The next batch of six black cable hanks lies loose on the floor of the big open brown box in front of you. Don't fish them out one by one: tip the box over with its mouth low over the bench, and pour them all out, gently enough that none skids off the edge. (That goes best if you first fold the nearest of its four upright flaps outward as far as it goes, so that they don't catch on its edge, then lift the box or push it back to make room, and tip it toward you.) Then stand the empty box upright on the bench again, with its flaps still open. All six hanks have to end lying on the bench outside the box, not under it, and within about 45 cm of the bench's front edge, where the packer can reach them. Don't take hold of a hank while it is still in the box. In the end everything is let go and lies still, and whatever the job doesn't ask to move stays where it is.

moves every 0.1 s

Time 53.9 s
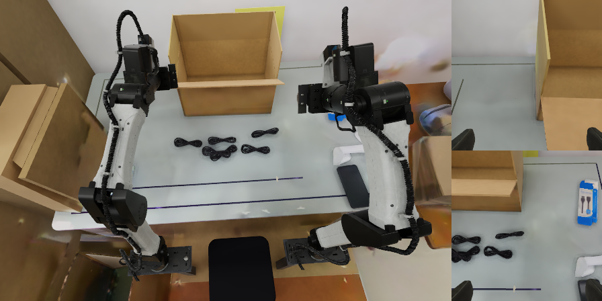C561 R559627361494572569600501507093 L444639398494551586600500507093

L503495503503501499500
L503497503
L503499502
L502500501
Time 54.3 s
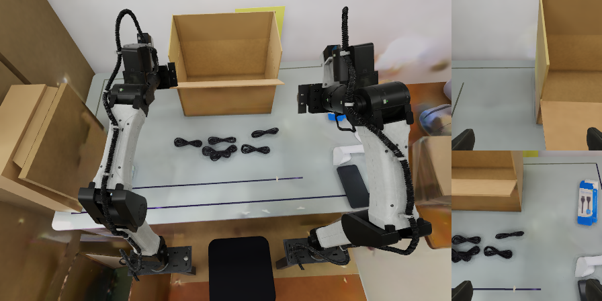C561 R559627361494572569600501507093 L444637399494548587600500507093

L501501501
hold
hold
hold
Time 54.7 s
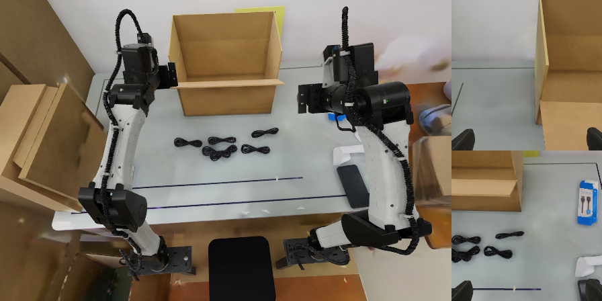C561 R559627361494572569600501507093 L445637399494548588600500507093

hold
hold
hold
hold
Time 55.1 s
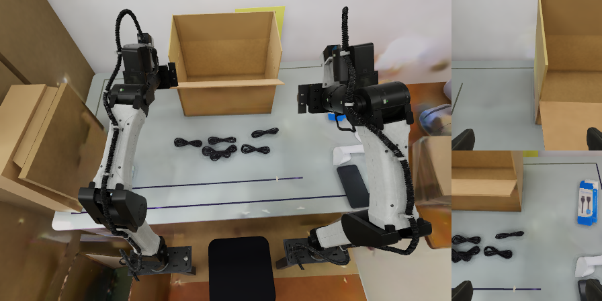C561 R559627361494572569600501507093 L445637399495548588600500506093

hold
hold
hold
hold
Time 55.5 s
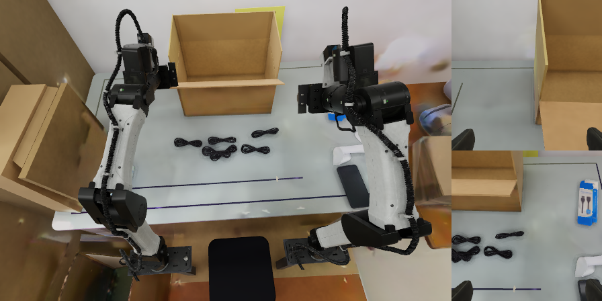C561 R559627361494572569600501507093 L445637399495548588600499506093

done
